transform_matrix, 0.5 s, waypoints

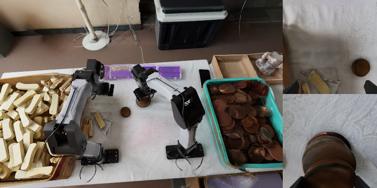R 321 -33 78, 10 7 -99, 45 -89 -1, 71. L 315 193 160, 24 -3 -97, -12 -99 0, 94. Camera -86 -7 872, 47 -1 -88, -6 -100 -2
right matrix: 0.889 0.446 0.104 0.321 0.441 -0.895 0.066 -0.033 0.123 -0.013 -0.992 0.078; gripper: 0.071
left matrix: 0.964 -0.115 0.241 0.315 -0.111 -0.993 -0.031 0.193 0.243 0.003 -0.970 0.160; gripper: 0.094

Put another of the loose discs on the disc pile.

right matrix: 0.880 0.457 0.132 0.327 0.451 -0.890 0.069 -0.025 0.149 -0.001 -0.989 0.072; gripper: 0.064
left matrix: 0.964 -0.115 0.241 0.315 -0.111 -0.993 -0.030 0.193 0.243 0.003 -0.970 0.160
